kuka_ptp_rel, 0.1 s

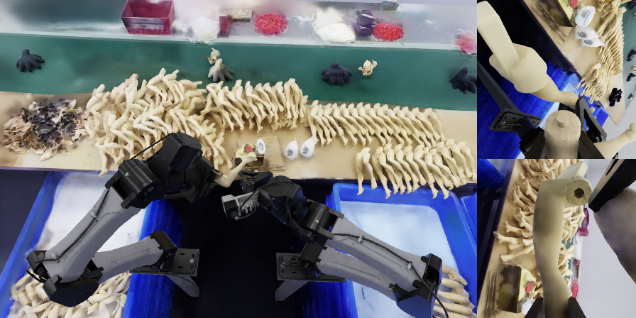R joints 58 39 36 -18 16 -74, 182 -7 243, 69 63 -35, 38 11 92, 20. L joints -44 51 72 -68 7 -94, 155 62 286, 41 -54 -74, 59 -46 67, 23. Camera -192 -5 951, 52 1 -85, 4 -100 1

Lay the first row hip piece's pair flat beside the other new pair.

R: GRIP(0.0)
L: PTP_REL {A1 0.10, A2 -0.15, A3 -0.63, A4 0.09, A5 0.03, A6 -0.04}
L: GRIP(0.0)
